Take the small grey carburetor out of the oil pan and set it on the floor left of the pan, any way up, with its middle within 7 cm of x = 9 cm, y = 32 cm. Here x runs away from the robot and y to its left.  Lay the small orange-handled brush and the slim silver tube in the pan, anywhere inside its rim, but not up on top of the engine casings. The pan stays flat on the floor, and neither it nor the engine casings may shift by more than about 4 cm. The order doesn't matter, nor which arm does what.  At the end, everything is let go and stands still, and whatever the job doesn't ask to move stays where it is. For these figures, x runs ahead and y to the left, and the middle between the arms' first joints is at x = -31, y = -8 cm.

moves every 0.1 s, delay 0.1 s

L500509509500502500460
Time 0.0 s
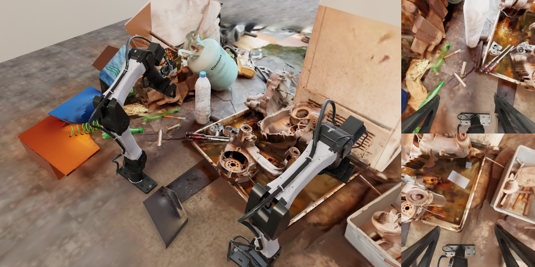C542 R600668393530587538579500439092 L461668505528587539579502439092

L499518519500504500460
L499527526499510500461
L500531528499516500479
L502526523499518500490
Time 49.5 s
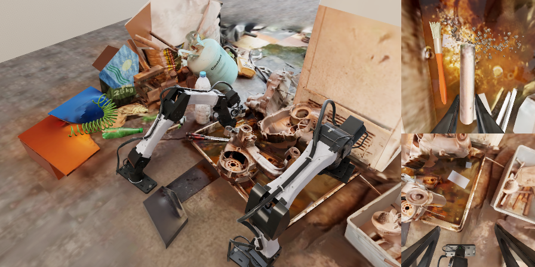C542 R600668393530588538579500439092 L541737518536593511549491413025

L499504499498502498490
L499504498498502498490
L500504498498502498490
L500504497498503498490
L500504498498502498490
L500504498498502498490
L500504498498502499490
L500504498498502498490
L500504498498502498490
L499504498498502498490
L499504498498502498490
L500504498498502498490
L500504498498502499490
L499504498498502499490
L499504498498502498490
L499504498498502498490
L499504498498502499490
L500504498498502499490
L500504498498502498490
L499504498498502498490
L499504498498502499514
L499504498498502499514
L500504498498502498512
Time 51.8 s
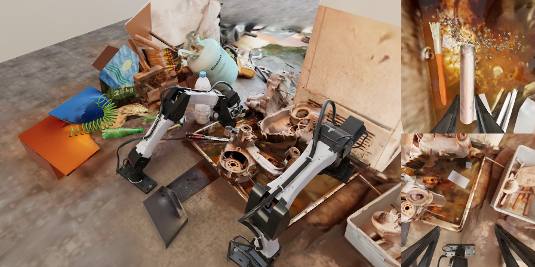C542 R600668393530588538579500439092 L541737518536593511549491413031

L499504498498502498500
L499504498498502499500
L499504498498502499500
L498494498
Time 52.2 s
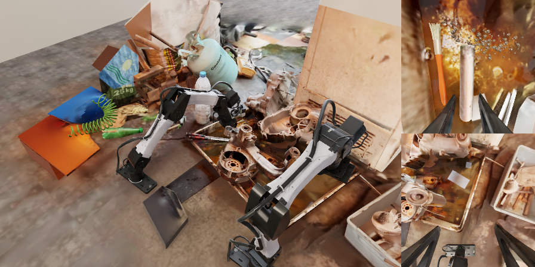C542 R600668393530588538579500439092 L541737518536593511549491413037

L496483498
L494464499499502498500
L496445502501502495500
L493430504503503493500
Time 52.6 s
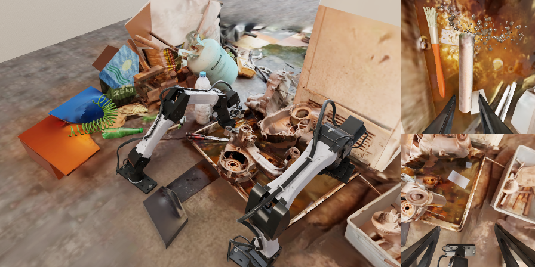C542 R600668393530588538579500439092 L538736516530595507549490413037

L488419507504502491500
L481418509505502490500
L477423510504502491500
L477438507503503493500
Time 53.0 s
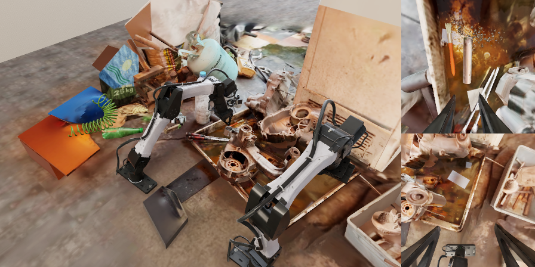C542 R600668393530588538579500439092 L532718516531595507549490413037

L481449506503503493500
L490464504503503493500
L496473502503503493500
L500478501502503493500
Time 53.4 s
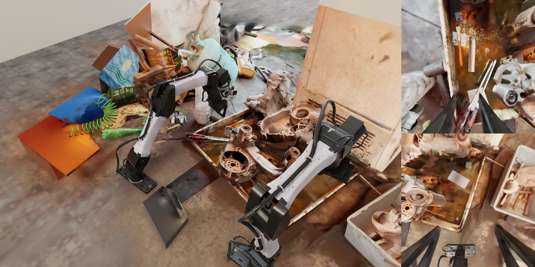C542 R600668393530588538579500439092 L526709518532594507549490413037

L500480501502502494500
L500480501502502494500
L500480502502502494500
L500480502502502494500
L500480502502502494500
L500480502502502494500
L500480502502502494500
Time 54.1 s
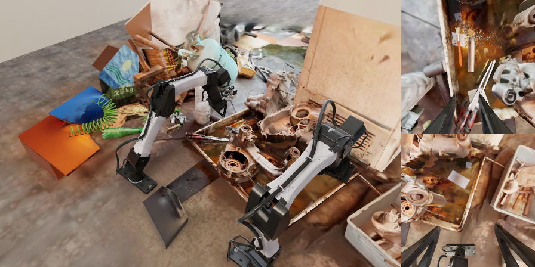C542 R600668393530588538579500439092 L526708517533594507548490413037

L500481502503501495500
L501485501502501496500
L501492500
L501499501
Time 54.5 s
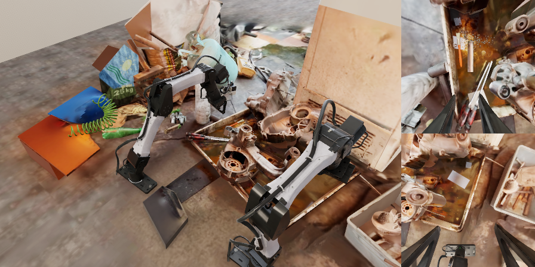C542 R600668393530588538579500439092 L526703518537593508547489412037

hold
hold
hold
hold
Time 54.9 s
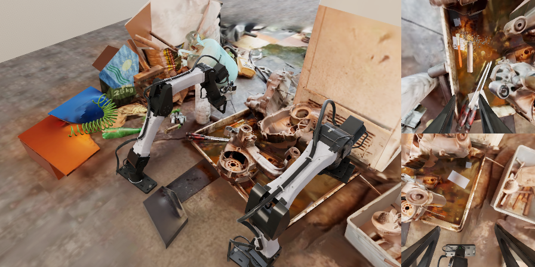C542 R600668393530588538579500439092 L526703518537592508546489412037

hold
hold
hold
hold
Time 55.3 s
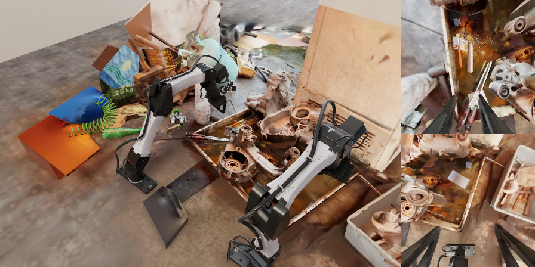C542 R600668393530588538579500439092 L526703518537592508546489412037

hold
hold
hold
hold
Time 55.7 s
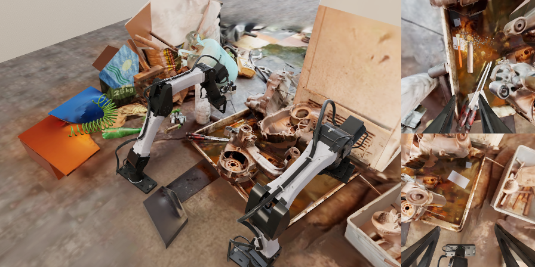C542 R600668393530588538579500439092 L526703518537592508546489412037

done
